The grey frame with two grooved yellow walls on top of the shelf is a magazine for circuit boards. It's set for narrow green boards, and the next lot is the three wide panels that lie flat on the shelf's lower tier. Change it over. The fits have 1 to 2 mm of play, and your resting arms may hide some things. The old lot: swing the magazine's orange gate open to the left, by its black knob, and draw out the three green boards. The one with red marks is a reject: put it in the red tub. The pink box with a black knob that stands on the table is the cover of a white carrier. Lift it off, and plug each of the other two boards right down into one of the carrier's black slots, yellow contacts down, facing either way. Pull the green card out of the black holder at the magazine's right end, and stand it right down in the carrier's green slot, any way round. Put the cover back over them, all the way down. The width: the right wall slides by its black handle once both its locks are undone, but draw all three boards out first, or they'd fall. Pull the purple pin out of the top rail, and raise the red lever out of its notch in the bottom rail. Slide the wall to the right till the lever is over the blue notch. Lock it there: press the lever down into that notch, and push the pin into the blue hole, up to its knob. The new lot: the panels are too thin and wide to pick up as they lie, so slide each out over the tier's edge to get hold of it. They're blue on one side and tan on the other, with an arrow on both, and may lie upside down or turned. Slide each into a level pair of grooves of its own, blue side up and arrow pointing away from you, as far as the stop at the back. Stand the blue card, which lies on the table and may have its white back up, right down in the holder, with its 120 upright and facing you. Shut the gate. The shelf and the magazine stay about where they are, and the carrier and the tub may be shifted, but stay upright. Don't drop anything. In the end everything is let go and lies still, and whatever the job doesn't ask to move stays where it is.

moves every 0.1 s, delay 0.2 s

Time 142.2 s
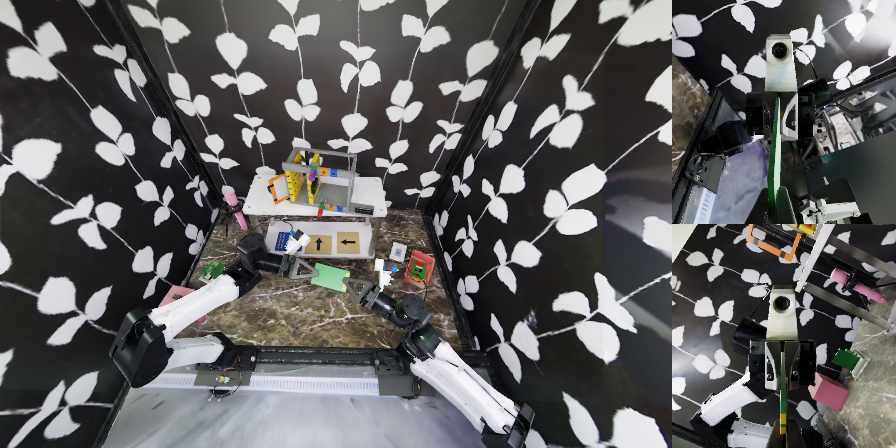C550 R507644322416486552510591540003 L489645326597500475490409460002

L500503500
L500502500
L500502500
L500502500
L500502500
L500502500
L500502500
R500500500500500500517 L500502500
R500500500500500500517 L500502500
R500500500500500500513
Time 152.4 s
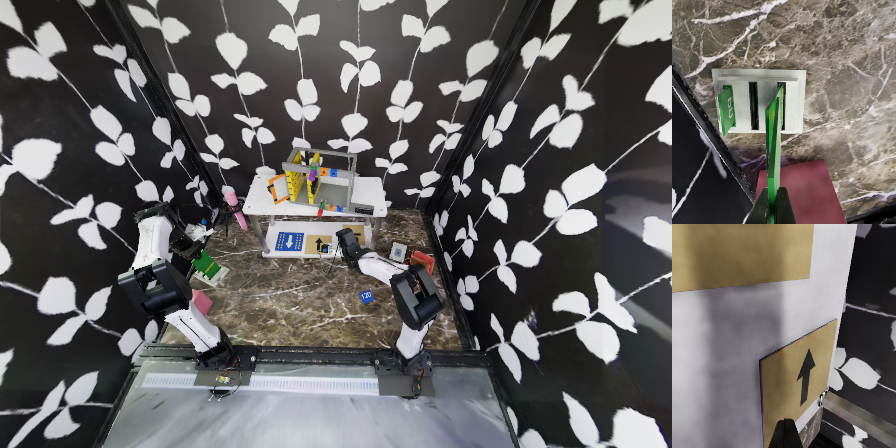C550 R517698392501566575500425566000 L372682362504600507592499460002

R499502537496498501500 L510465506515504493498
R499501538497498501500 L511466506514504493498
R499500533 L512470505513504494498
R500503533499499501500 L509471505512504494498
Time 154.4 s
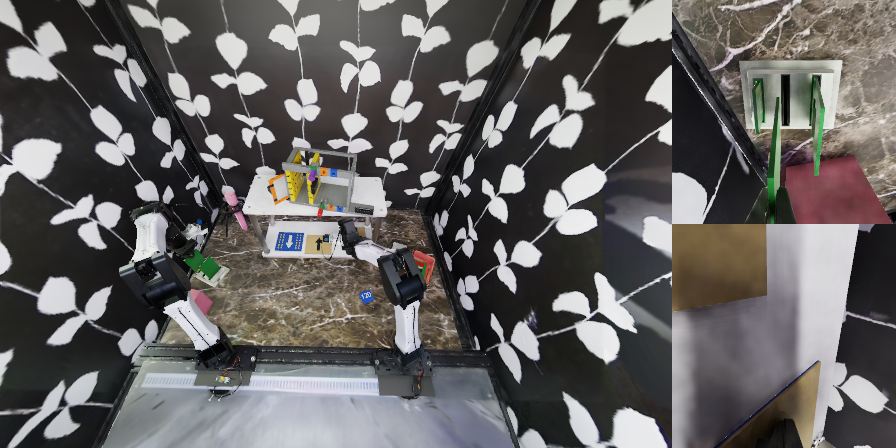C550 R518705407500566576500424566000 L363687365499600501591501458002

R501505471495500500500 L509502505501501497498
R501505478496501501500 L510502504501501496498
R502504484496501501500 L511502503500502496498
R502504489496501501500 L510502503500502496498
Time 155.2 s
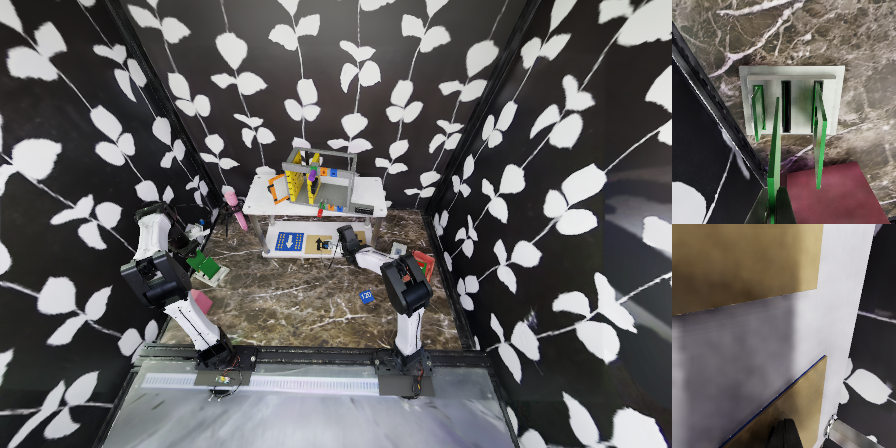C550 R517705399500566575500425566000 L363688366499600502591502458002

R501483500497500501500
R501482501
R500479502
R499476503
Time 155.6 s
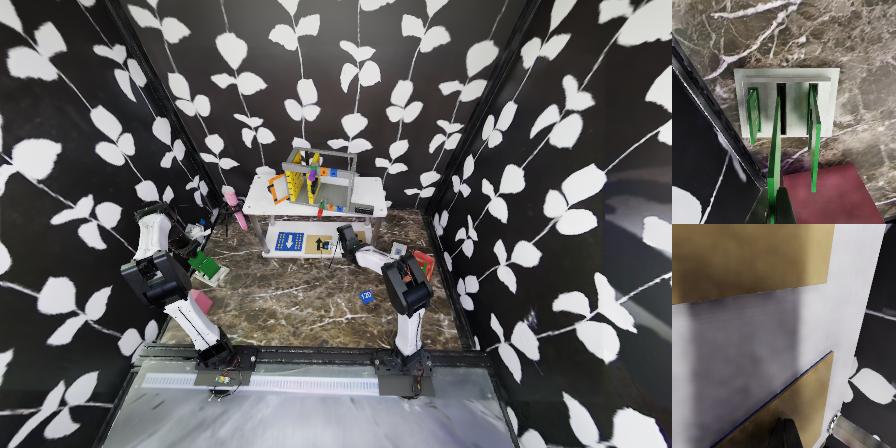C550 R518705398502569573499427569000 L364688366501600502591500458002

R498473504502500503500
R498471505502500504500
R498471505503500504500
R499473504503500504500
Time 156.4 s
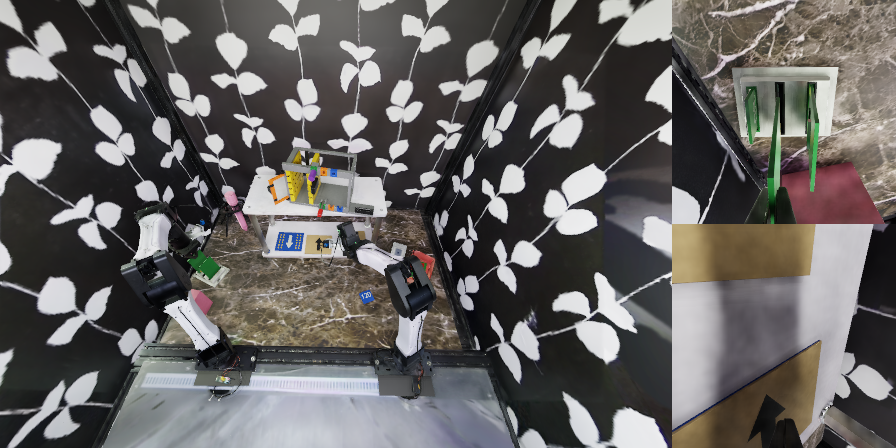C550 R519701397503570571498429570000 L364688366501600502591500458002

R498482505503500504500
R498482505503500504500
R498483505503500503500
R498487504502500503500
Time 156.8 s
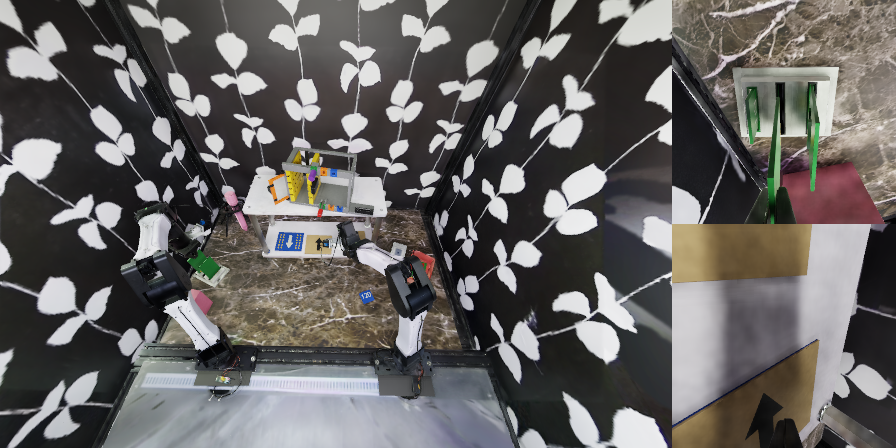C550 R518700397502570571498429570000 L364688366501600502591500458002

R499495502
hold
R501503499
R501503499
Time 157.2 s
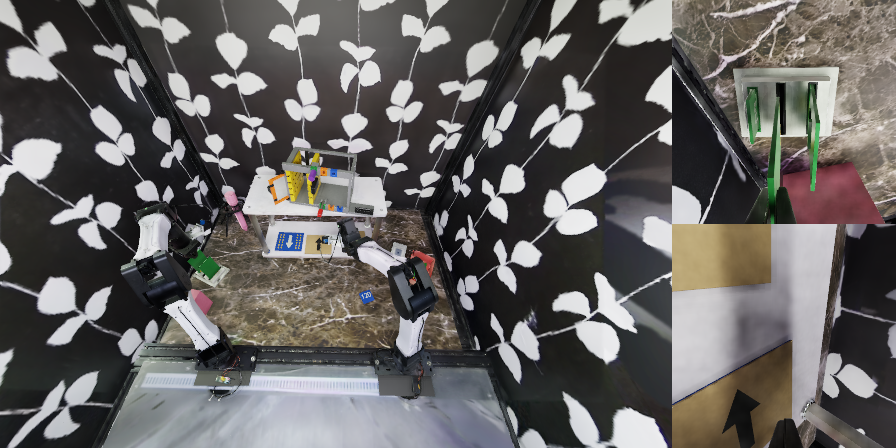C550 R517695398500568573500427568000 L364688366501600502591500458002

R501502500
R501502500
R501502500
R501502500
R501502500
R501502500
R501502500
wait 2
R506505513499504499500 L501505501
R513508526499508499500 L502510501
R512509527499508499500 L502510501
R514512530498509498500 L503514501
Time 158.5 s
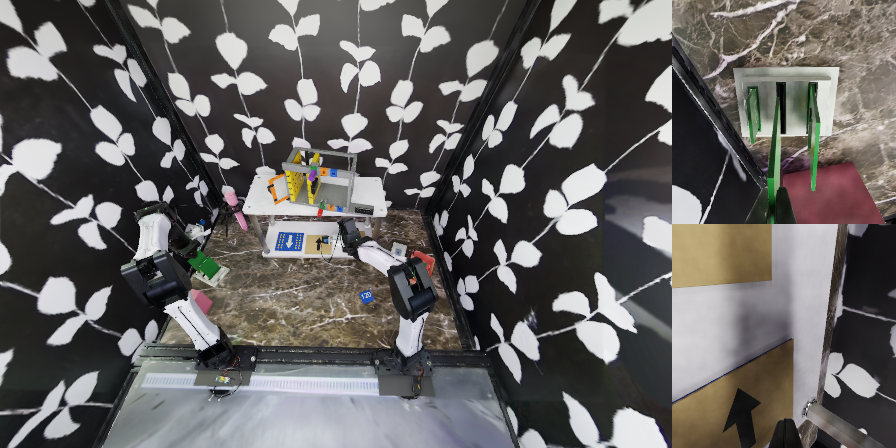C550 R518695400501568573502427568000 L364688366501600502591500457002

R514514531498509498500 L502514502
R510511527499507498500 L502513502
R512513529499508498500 L502509502
R512515530499508498500 L501506501
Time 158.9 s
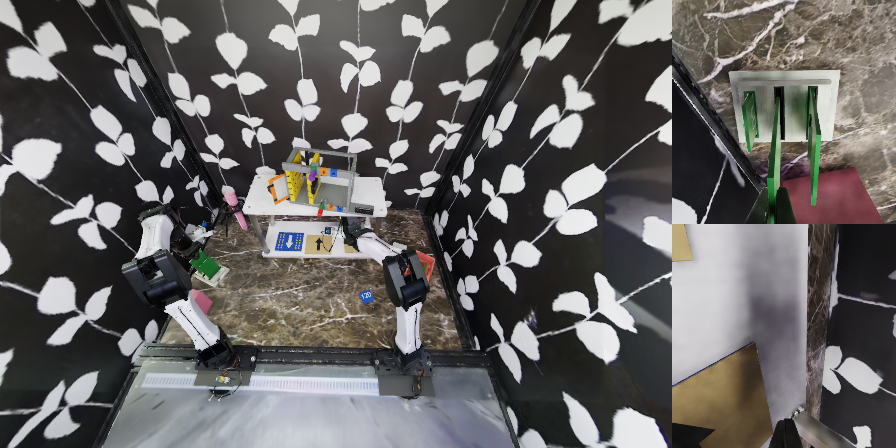C550 R522697410506568573508427568000 L365691367501600501590500457002

R508520525500506499500 L501505500
R507527513499504498500 L501505499
R504530501498503498500 L501504499
R501529498 L501503499
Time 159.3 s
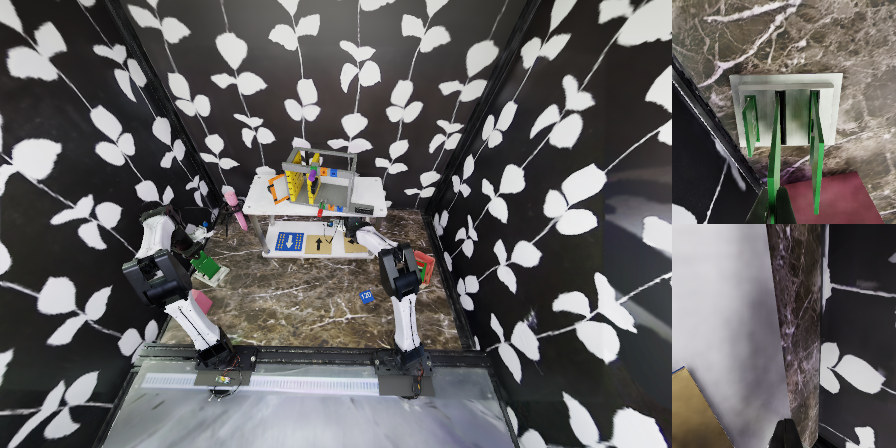C550 R525699419510568573512427567000 L365692367501600502590500457002

R501523492
R501515488
R501508485
R502503482
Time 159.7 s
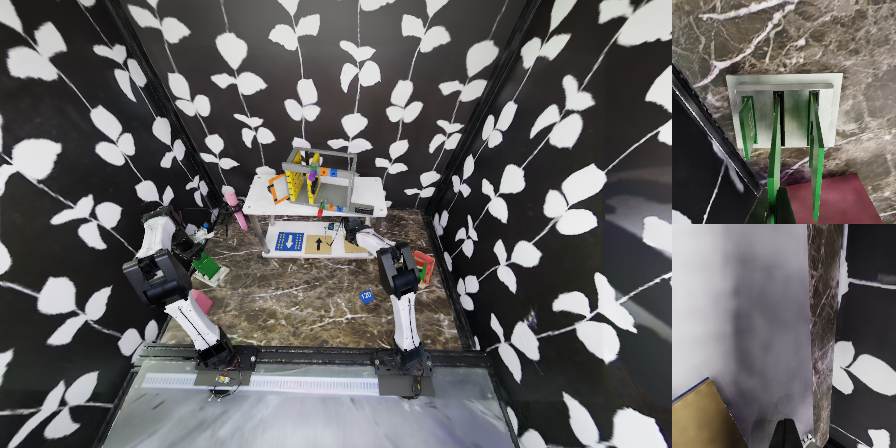C550 R526705418511569571513428568000 L365694367501600502590500457002

R501503476
R499503474
R498504474
R497504474
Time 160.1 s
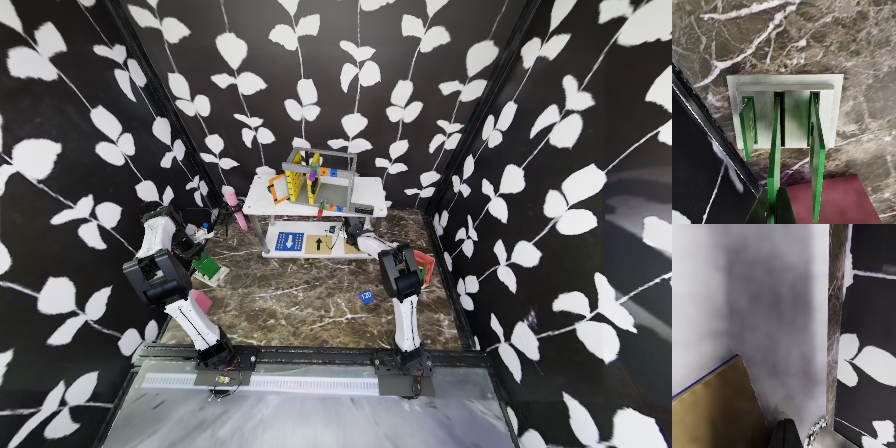C550 R527705414512568572514427567000 L365694367501600502590500457002

R498505474
R498505474
R498506474
R498506474
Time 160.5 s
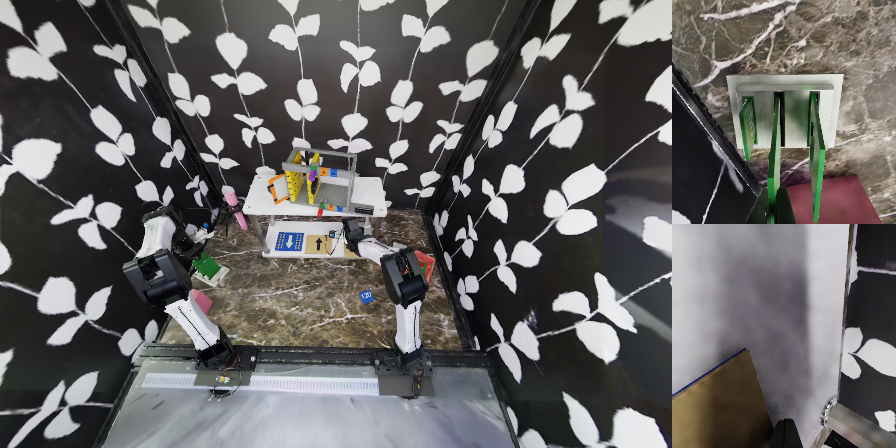C550 R527705407512568572514427567000 L365694367501600502590500457002

R498506473
R499506473
R499506480
R499506487
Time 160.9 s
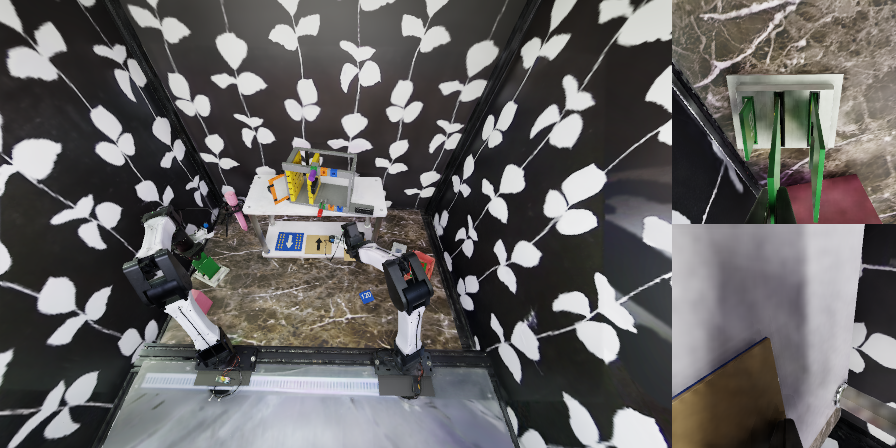C550 R526705400512568573514426566000 L365694367501600502590500457002

R499506492
R499506492
R499500495
R500495498
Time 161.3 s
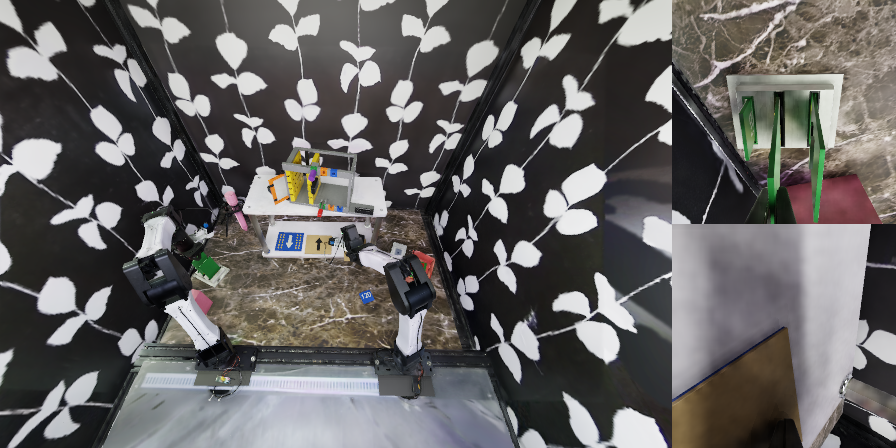C550 R526705398513567573514426566000 L365694367501600502590500457002

R500489501
R500485503
R499483505
R498480506
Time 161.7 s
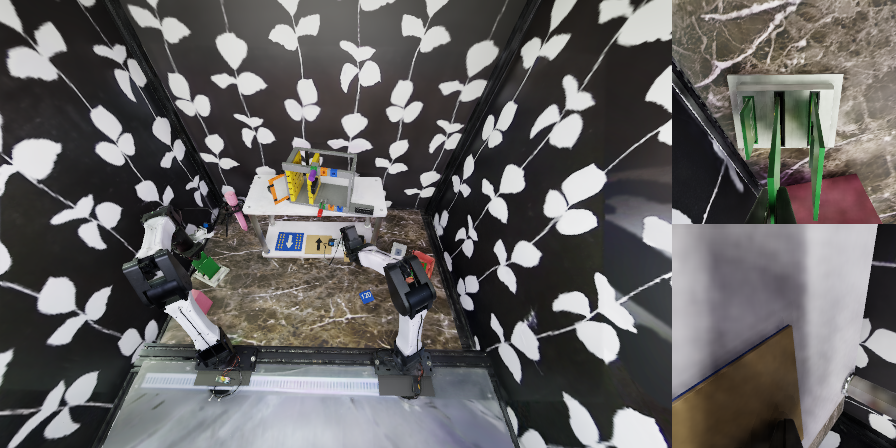C550 R526705397514569571513428568000 L365693367501600502590500457002

R498478506
R498476506503499502500
R498475507504499502500
R497474507504499502500
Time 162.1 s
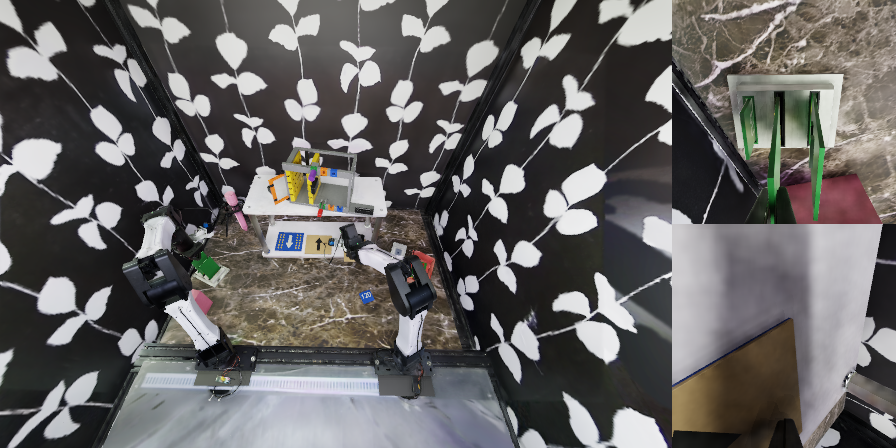C550 R527704396515571569512429570000 L365693367501600502590500457002

R497476507504499502500
R497479508503499502500
R497482508503499502500
R497483508503499502500
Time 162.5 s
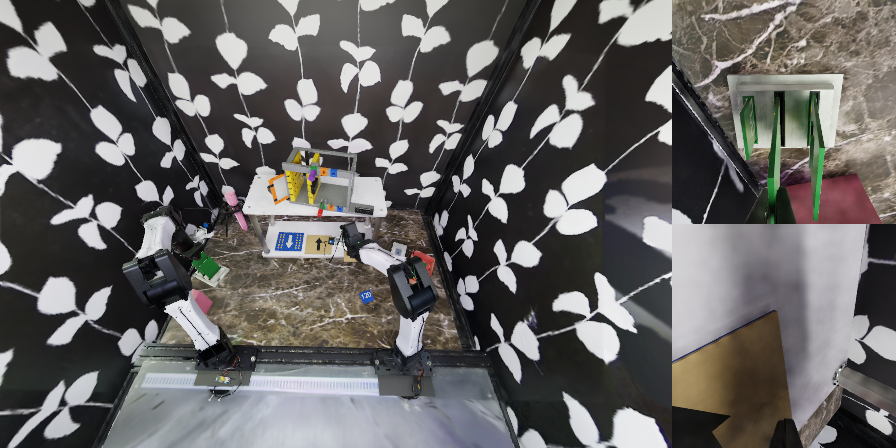C550 R527701396515571569512429570000 L365693367501600502590500457002

R497485507504499502500
R497485508504499502500
R497485508504499502500
R497485508504499502500
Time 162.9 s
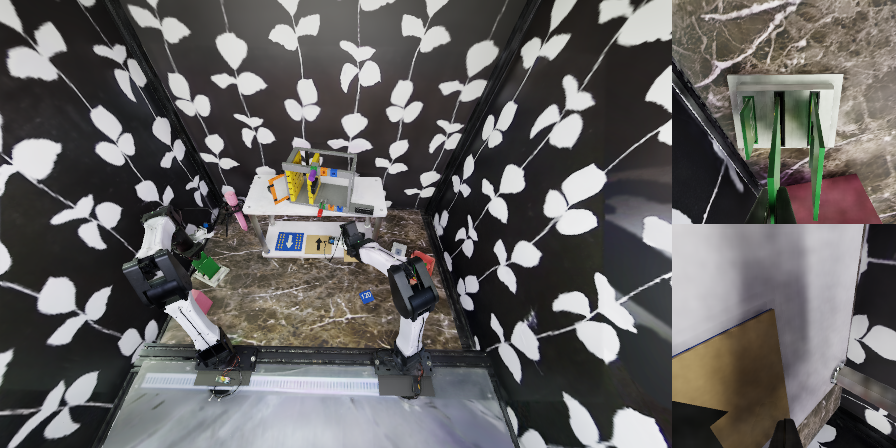C550 R527700396515571569512429570000 L365693367501600502590500457002

R498489506503499501500
R499494503
R499499502
hold
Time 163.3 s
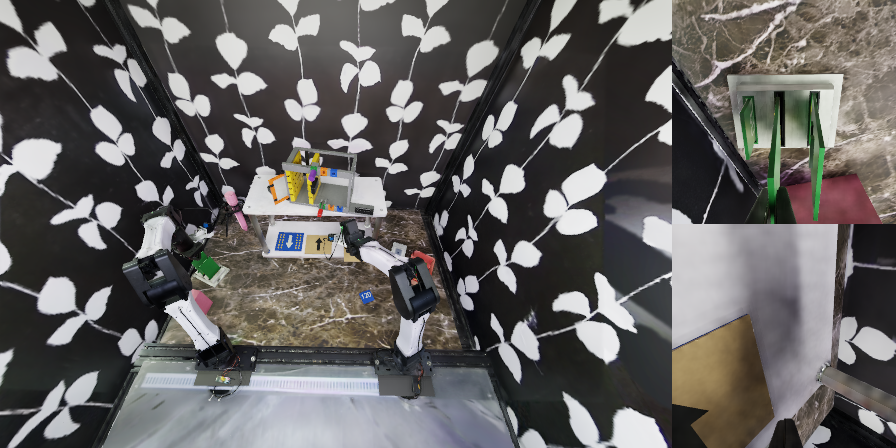C550 R526697397513569571513428568000 L365693367501600502590500457002

hold
R501500486501501500500 L501501500
R503501471501502500500 L501503500
R505502468 L500503500
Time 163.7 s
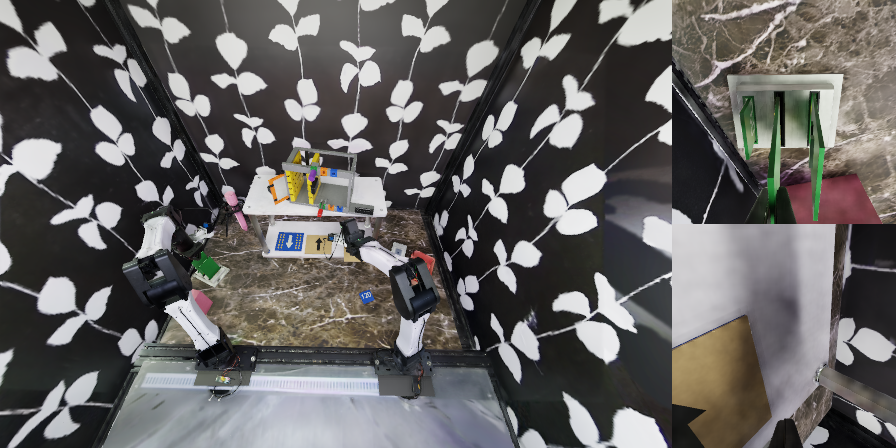C550 R526696397513569572512427568000 L365693367501600502590500457002

R504503463500503500500 L499503500
R504505461500504499500 L498503502
R506509463499505499500 L498503502
R497507464500504498500 L497502503
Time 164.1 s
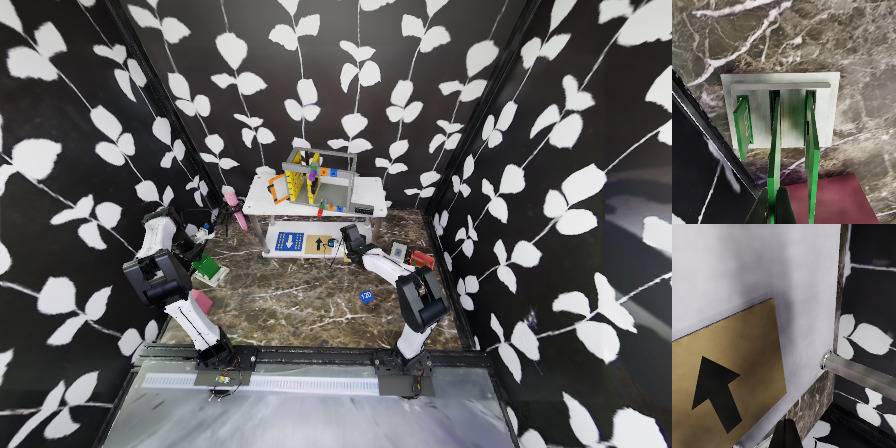C550 R526694388511568573512426567000 L366694366502600500590499457002

R489506465500503498500 L498502503
R491508469500503498500 L497502504
R484509479500502498500 L497502504
R479509489501501497500 L497502504
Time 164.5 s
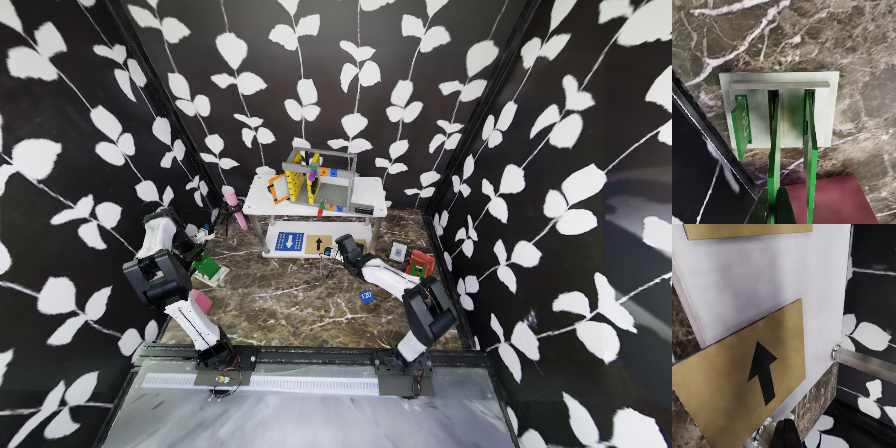C550 R521693378510566574511425565000 L366695366501600501590499457002

R469509494501500497500 L497502503
R473509497501500497500 L498502503
R472509499501500497500 L498502503
R471509498502500497500 L498502502
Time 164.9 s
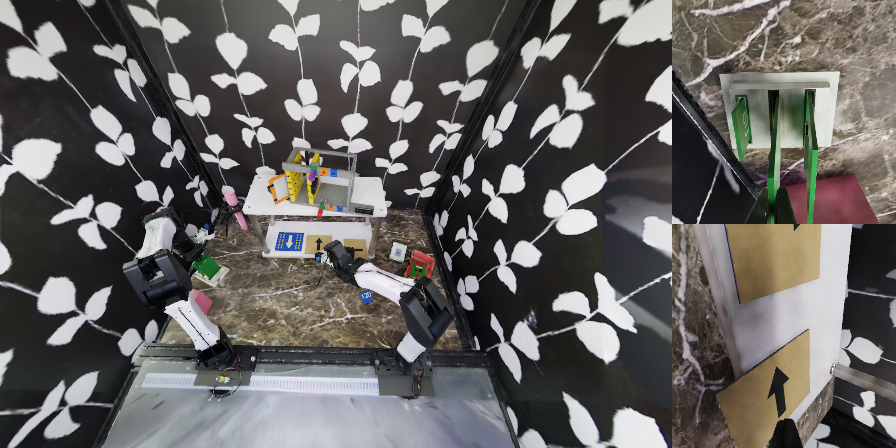C550 R511693375506564576509424564000 L366695366501600501590499457002

R464509498502499497500 L498502502
R471510497501499497500 L498502502
R476510498501500497500 L499502502
R482510499501501497500 L500502501
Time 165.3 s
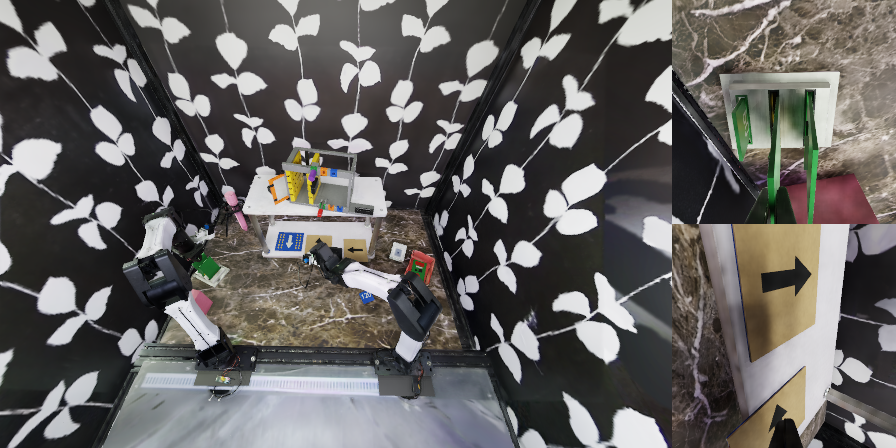C550 R499693375503562578505422562000 L366695366501600501590499457002

R482510499501501497500
R489511498500501497500 L501501498
R491511498500501497500 L501500498
R493512499500502497500
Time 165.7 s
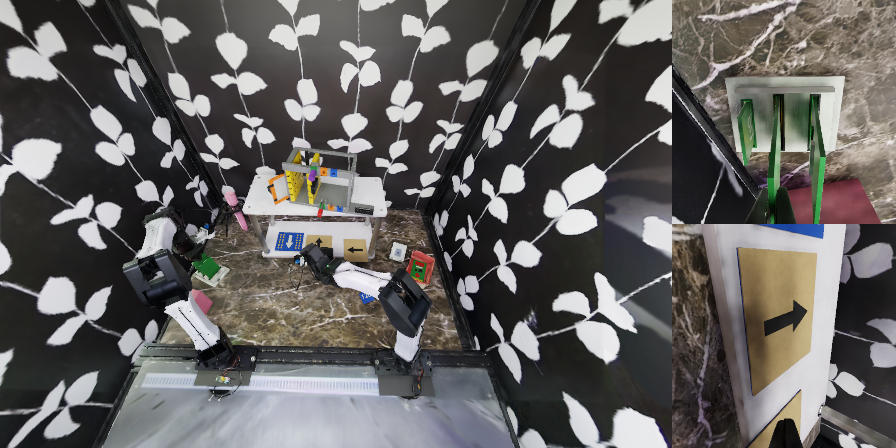C550 R491693375500561579503421561000 L365695367501600502590500457002

R491512499500501497500
R492512498500501497500
R493512498500501497500
R493511499500502497500
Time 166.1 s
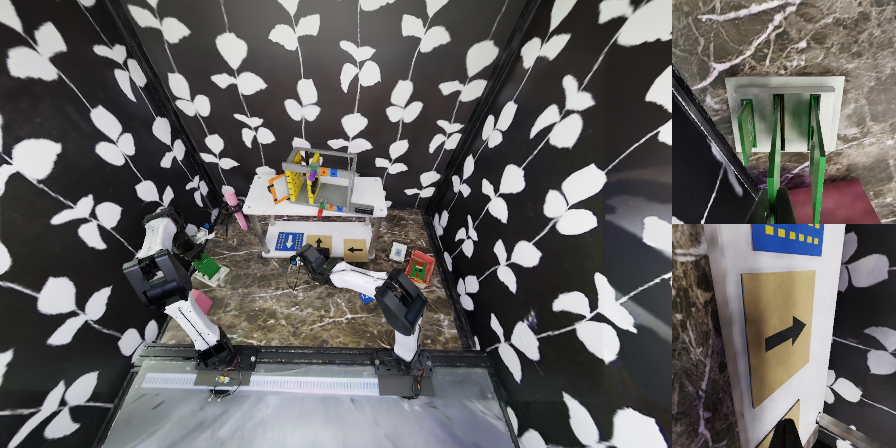C550 R488693375499561580502420561000 L365695367501600502590500457002

R492511499500502497500
R495511499500502497500
R499513498499502497500
R502513498499502497500
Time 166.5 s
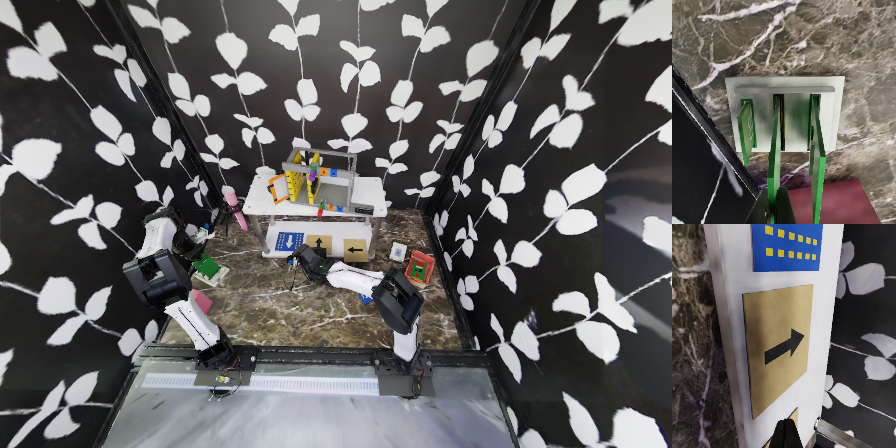C550 R485692375497560580502420560000 L365695367501600502590500457002

R502513498499503497500
R502514498499503497500
R502513498499503497500
R502512498499502497500
